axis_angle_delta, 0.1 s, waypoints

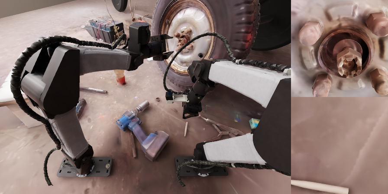R 210 -193 103, 2 13 -99, 98 -19 -1, 67. L 428 -123 315, 57 -82 -7, 36 17 92, 57. Camera -104 1 551, 67 -2 -75, -1 -100 2

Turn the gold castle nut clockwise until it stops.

right position: 0.0 0.1 0.0; rotation: 0.03 0.19 0.98 0.5; gripper: 6.8
left position: 2.1 -2.0 0.4; rotation: 0.06 -0.69 0.72 0.4; gripper: 5.6
